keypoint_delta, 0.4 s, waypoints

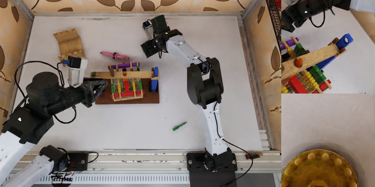R 52 835 538, -26 87 41, 84 0 55, 81. L -126 579 239, 72 40 56, 69 -50 -52, 23. Camera 856, 0 94 33, 100 0 0

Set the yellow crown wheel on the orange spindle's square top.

R491507504494498500501498505 L500500500
